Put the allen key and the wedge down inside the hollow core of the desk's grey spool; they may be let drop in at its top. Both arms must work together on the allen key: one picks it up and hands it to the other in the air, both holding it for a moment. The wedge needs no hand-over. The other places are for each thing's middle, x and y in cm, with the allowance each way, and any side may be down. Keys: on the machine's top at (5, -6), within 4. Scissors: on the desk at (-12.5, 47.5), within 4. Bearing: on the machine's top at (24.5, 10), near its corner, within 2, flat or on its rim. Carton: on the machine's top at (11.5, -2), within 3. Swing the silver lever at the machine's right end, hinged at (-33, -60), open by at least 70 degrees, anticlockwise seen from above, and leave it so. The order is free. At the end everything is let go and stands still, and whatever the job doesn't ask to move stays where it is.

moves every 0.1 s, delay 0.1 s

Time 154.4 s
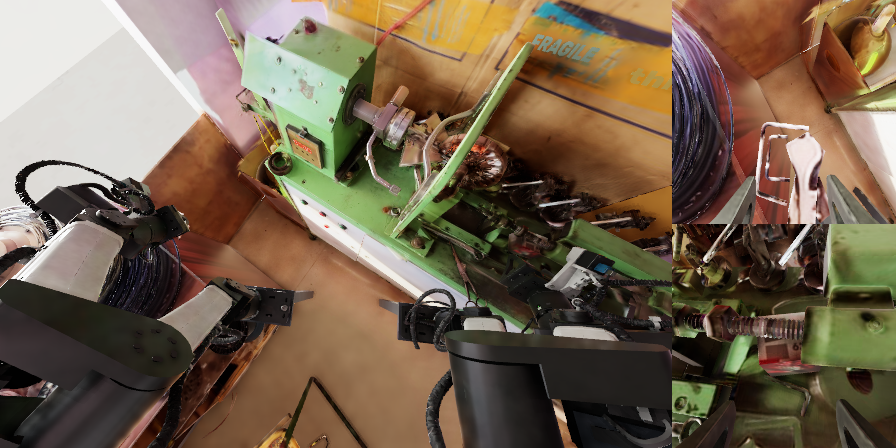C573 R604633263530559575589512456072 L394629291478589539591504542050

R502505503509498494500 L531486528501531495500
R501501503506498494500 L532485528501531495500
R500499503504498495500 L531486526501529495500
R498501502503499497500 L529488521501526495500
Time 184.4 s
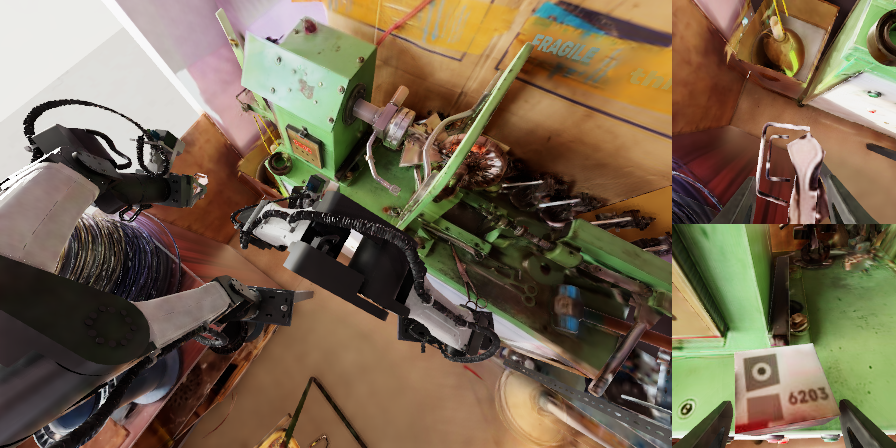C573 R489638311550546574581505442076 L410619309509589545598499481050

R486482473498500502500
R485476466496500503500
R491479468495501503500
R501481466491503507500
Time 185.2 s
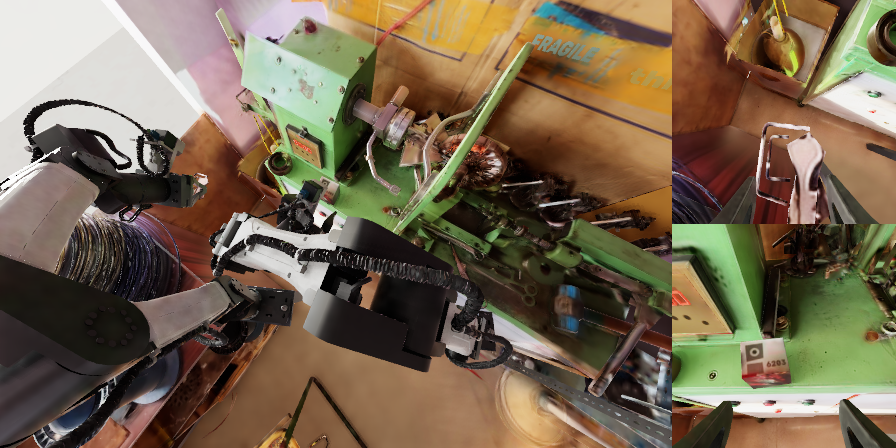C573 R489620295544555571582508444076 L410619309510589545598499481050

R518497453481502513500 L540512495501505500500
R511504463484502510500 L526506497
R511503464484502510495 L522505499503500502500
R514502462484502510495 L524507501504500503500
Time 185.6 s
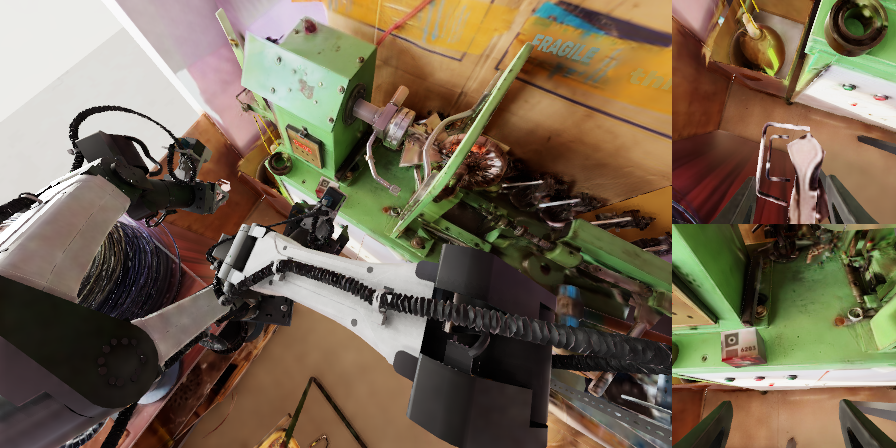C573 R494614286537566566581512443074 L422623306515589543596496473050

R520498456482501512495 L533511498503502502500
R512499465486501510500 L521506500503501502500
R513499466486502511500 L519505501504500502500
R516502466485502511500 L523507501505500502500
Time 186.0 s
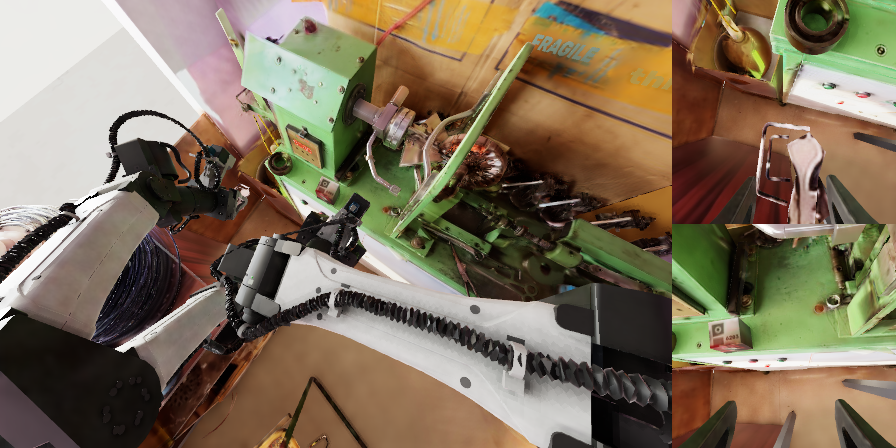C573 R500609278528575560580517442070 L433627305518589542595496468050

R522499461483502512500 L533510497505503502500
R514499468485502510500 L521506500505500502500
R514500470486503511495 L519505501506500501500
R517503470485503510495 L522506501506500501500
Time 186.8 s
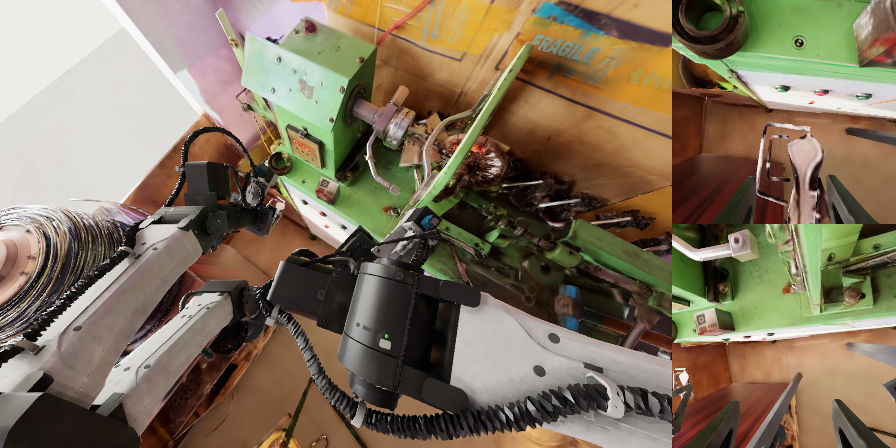C573 R514600265510587549574527438065 L454634298526587542589496454050

R524504478485509512500 L533507497508503498500
R515503481487507510500 L522503501507501499500
R513505482488507509495 L520501503508500498500
R513508483487508508495 L525500502510501497500
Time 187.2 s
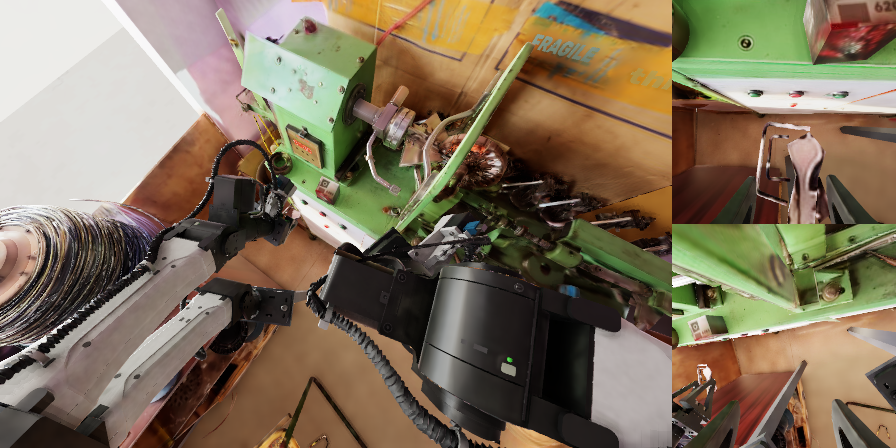C573 R523597262504590544566531431063 L464637294531586541585495447050

R518506484487511510500 L534503496510503496500
R511505485488508509500 L523500501508501496500
R508506486489509508500 L523495505510499495500
R508509488488510508500 L528493507512499494500
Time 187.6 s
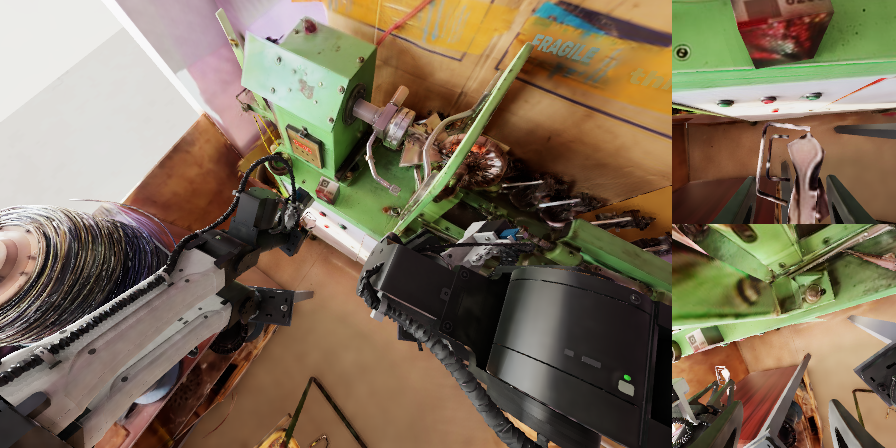C573 R530596261501591541557533425061 L473640289537584540579494439050

R511509490488513509500 L538495500512502493500
R512508491489514510495 L541491506513501491500
R509508492489514510495 L541486515515497490500
R507509493489513509500 L542482520516496489500
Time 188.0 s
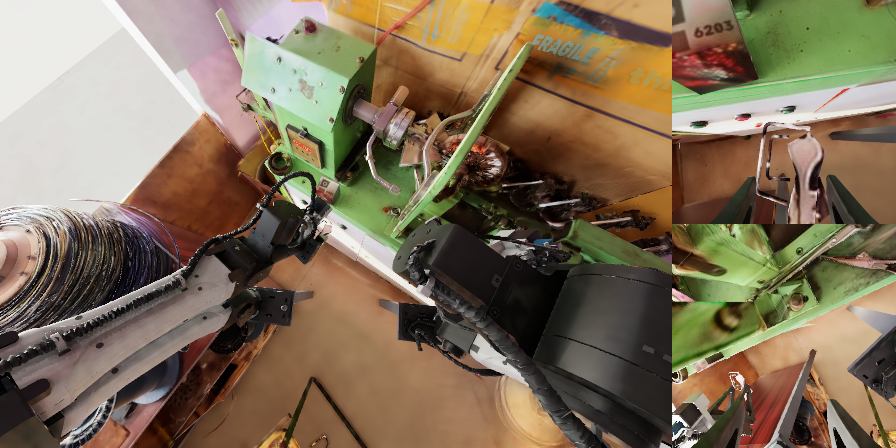C573 R538596260502593538541534415058 L485641285545580540572495431050

R505509495489512509500 L541476529518493488500
R503509496490511508500 L541471537519491487500
R501509497491511509500 L542466543520489487500
R503510499491513509500 L542469548520490486500
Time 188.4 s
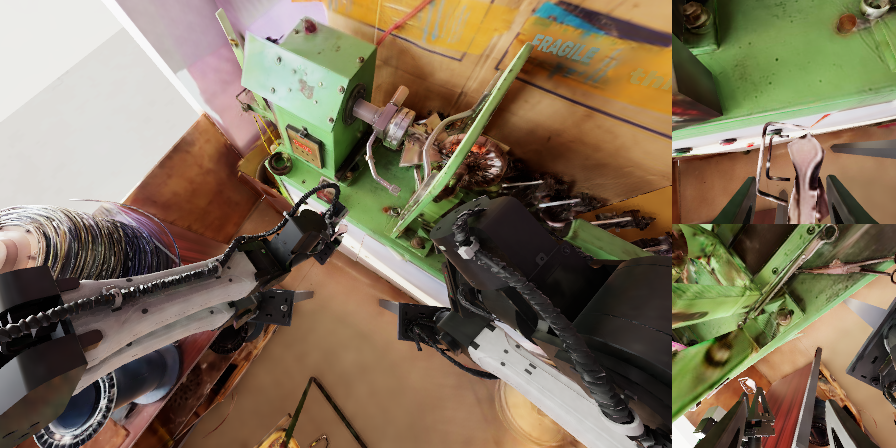C573 R545597261505594534523532408057 L495642287547575546571498430050

R506511501491516510500 L539475549518490486500
R507512502491518510500 L529485543514491489500
R506513503492518511500 L524488537512493490500
R506514505492518511500 L520486531511494490500
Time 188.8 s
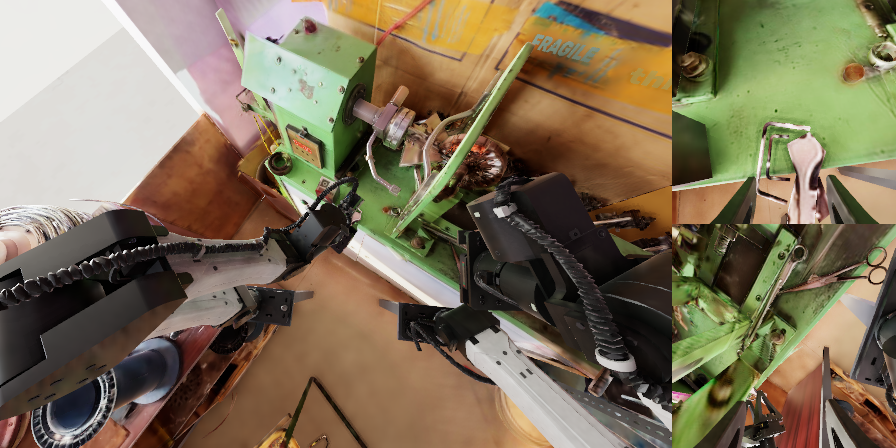C573 R553599261510596527496527404057 L505642296549568555574501432050

R506514506493519512500 L514491524509495492500
R506515508495519512500 L506494517506495495500
R506516510496518513500 L502495514505495497500
R506518512497518513500 L500496512504495499500
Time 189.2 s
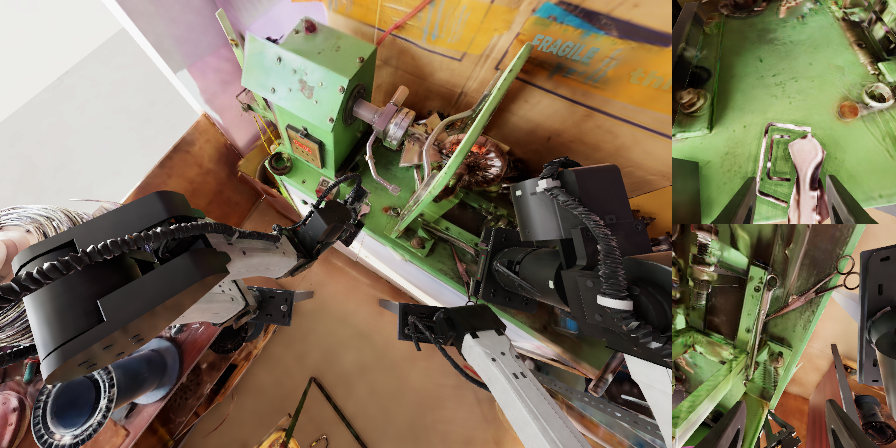C573 R560602259513597520472523407057 L509641299553562558574499433049

R507518514498519513500 L499496512503495499500
R507520514499519513500 L499496511503495499500
R508520514500519513500 L499496511503495499500
R508523513501520513500 L499496511503495499500
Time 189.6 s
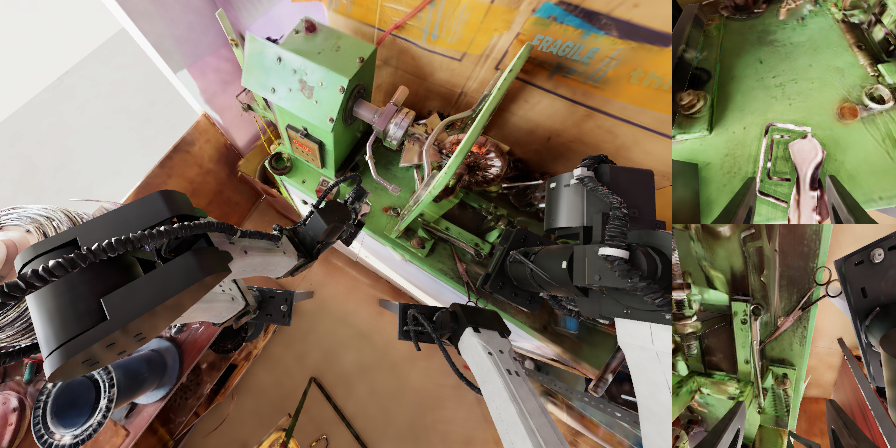C573 R567606257512599511448516416057 L509641299553562558574499433049

R509524512502520513500 L498496511503495499500
R507527510502520513500 L499496511503495499500
R507529509503521513500 L498497511503496499500
R505532507504521513500 L498497510503496500500
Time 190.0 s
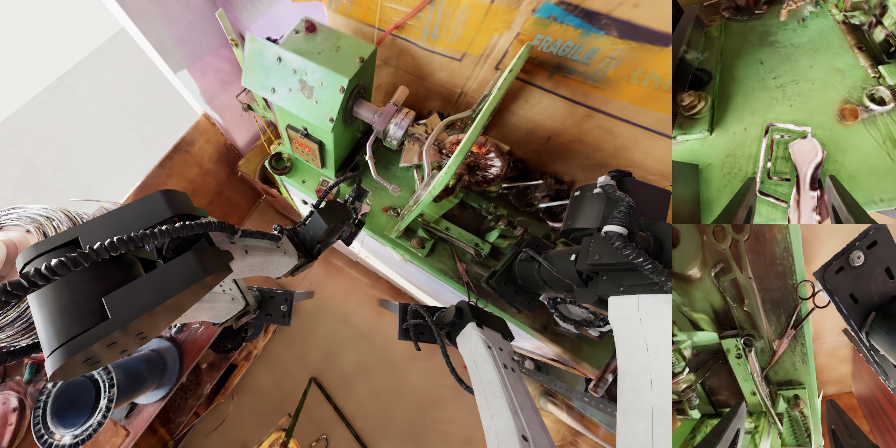C573 R573613254509600504428509432057 L509641299553561558574499433049

R504533507505522512500 L498497510503496500500
R501524511506516510500 L498497509502496500500
R500522513507513509500 L498497509502496500500
R500521514507512508500 L498497509503496500500
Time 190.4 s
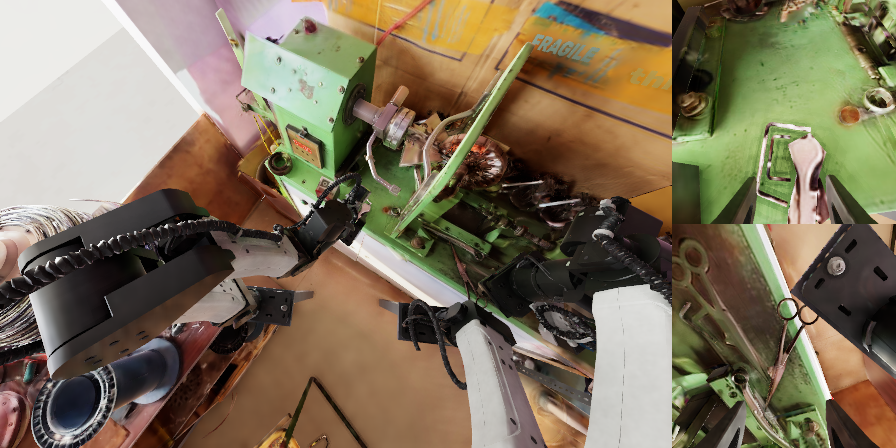C573 R575621250504600500415503447057 L509641299553561558574499433049

R499523511506513509500 L498497509503496500500
R498518513506510508500 L498497509503496500500
R497515515507507507500 L498497509503496500500
R496514516508504506500 L498497509503496500500
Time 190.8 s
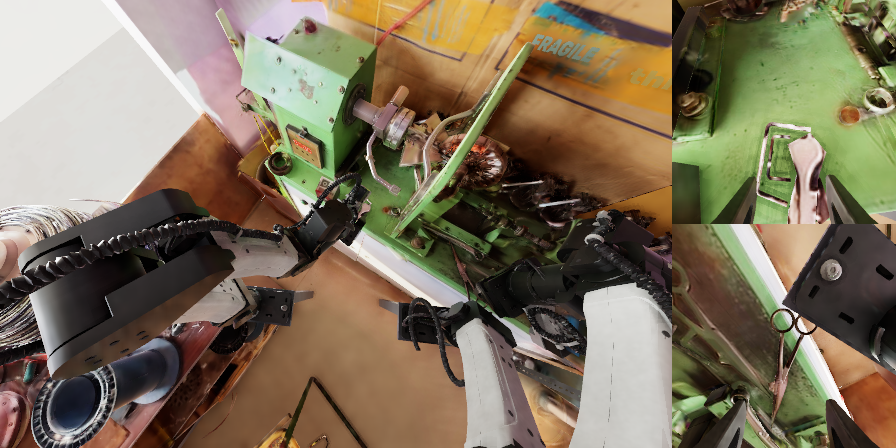C573 R576626249501600499410501456057 L509641300553561559574499433049

R495515515507504506500 L498497508502497500500
R495514514507504506500 L498498506
R495514514507503506500 L498498504
R495514514507503506500 L499499502
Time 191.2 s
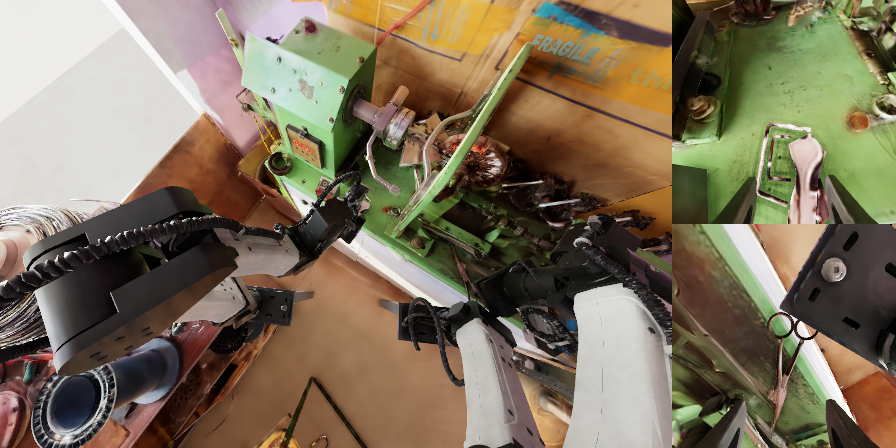C573 R576630248501600499410501457057 L509640301552560561576500435049

R495512514507503506500 L500499502
R495509515507503506500
R496506516507502506500
R495505516507502506500
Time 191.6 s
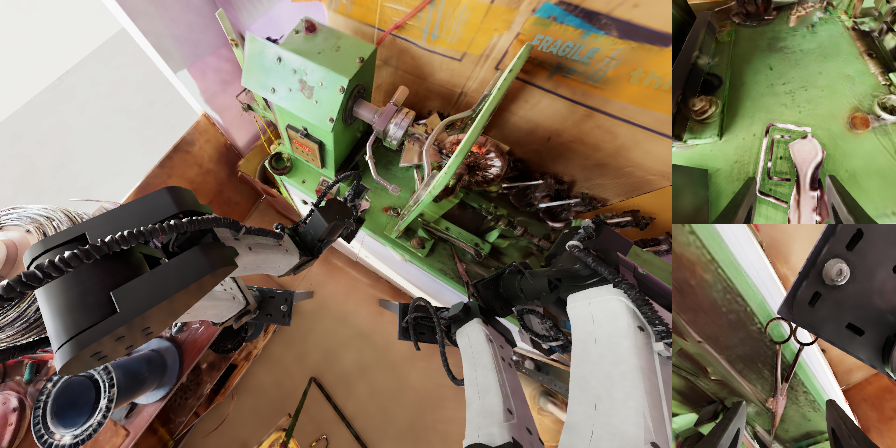C573 R576632248501600500409501458057 L509640301551560561576500435049

R495505515507502506500
R494505515507502506500
R494505515507502506500
R494505514506502507500
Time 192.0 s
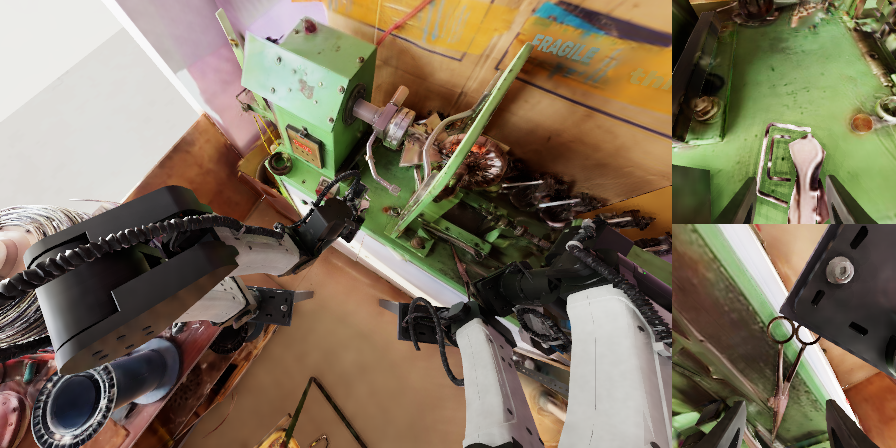C573 R576632248501600500409501458057 L509640302551560561577500436049

R494505514506502507500
R494505514506502507500
R494505514507502506500
R494505514507502506500
R494505514506502506500
R494505514506502507500
R494505514506502507500
R494505515506502506500
R495504515507502506500
R495504515507502506500
R495504514507502506500
R494505514506502507500
R494505514506502507500
R494505515506501507500
R494504515507502506500
R494504515507502506500
R494504515507502506500
R494505514506501507500
R494505514506501507500
R495504513505501506500
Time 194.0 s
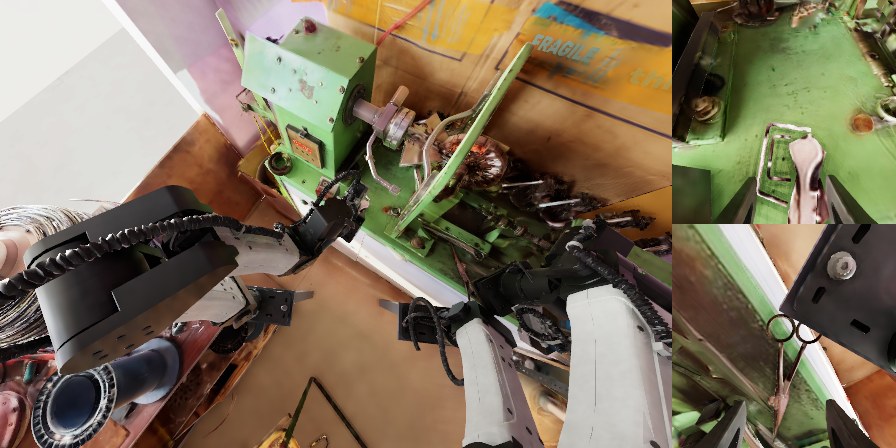C573 R576632249500600501409501459057 L509640302551560561577500436049

R495504512505501505500
R495503511505501505500
R495503511505502505500
R495503510505502505500
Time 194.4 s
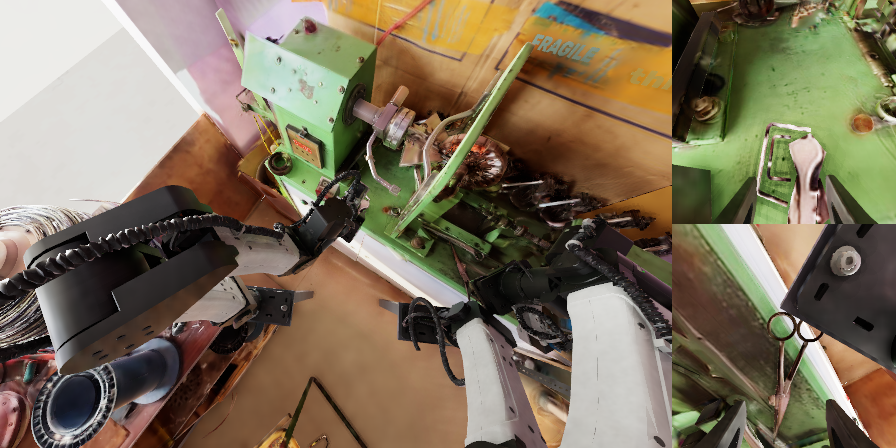C573 R576632249500600502409501459057 L509640302551560562577500436049

R495503510505501505500
R495503510505501505500
R495503510505501505500
R495503510505501505500
R495503510505501505500
R495503509504501504500
R496502506503501503500
R498501504
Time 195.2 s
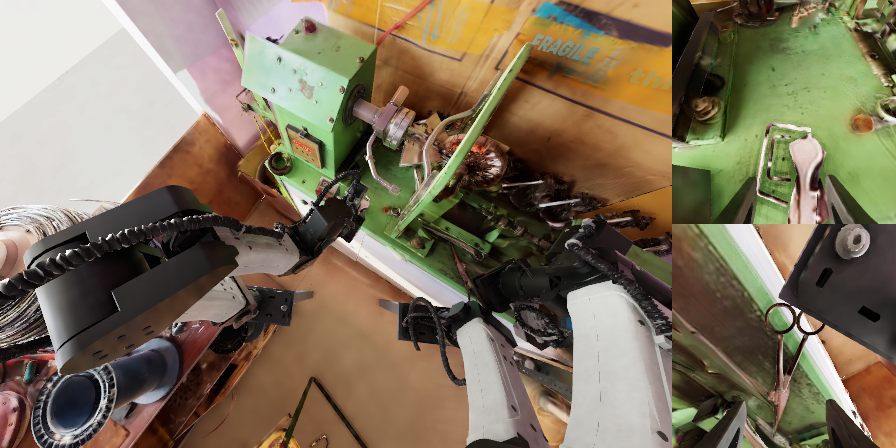C573 R575633251497600505409499459057 L509640302551560562577500436048

R498500503 L500499500500500500504
R499500502 L500499500500500500504
R499500501
L500500499500500500504
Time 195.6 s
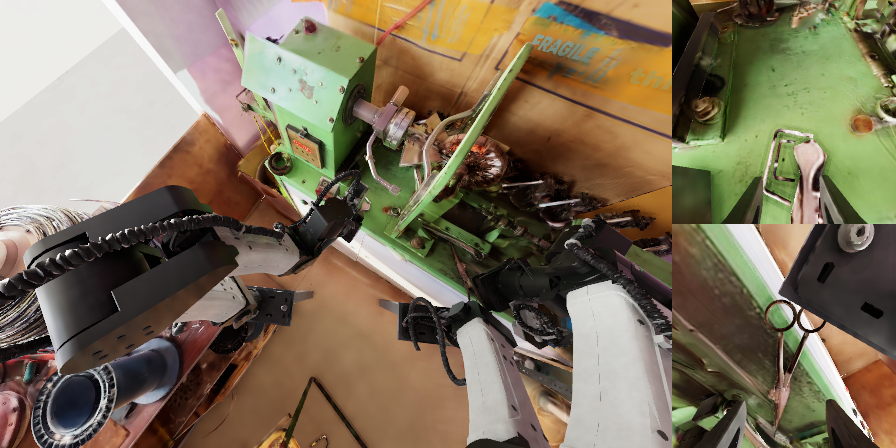C573 R575633252497600505409499460057 L509640302551560562577500436040

L500500499500500500504
L500500499500500500504
L500500499500500500504
L500500499500500500504
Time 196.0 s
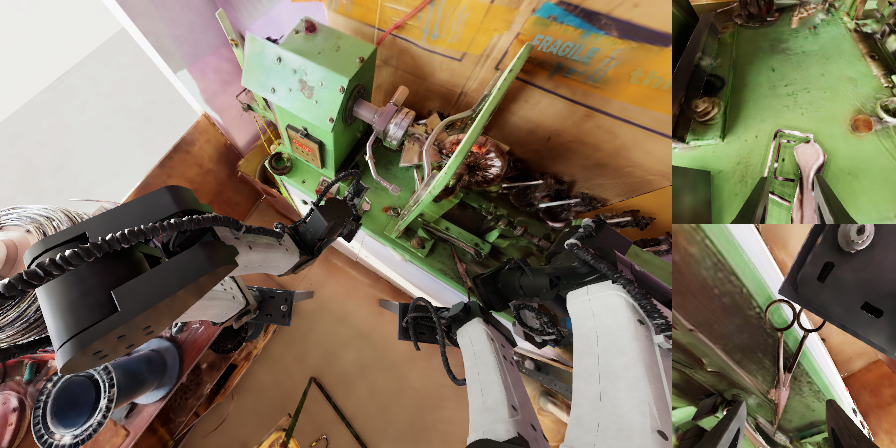C573 R575633252497600506409499460057 L509640302551560562577500436031

L500500499500500500504
L500500499500500500504
L500500499500500500504
L500500500500500500504
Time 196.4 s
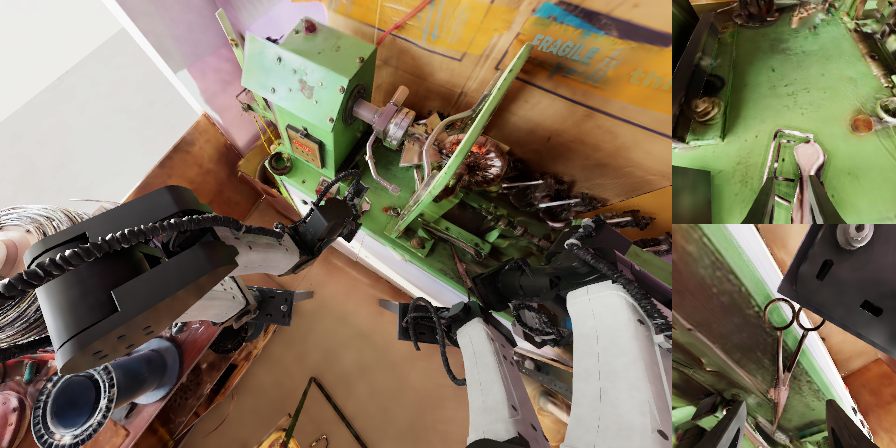C573 R575633252496600506408499460057 L509640302551560562577500436022

L499500500500500500504
L499500500500500500504
L500500499500500500504
L500500499500500500504
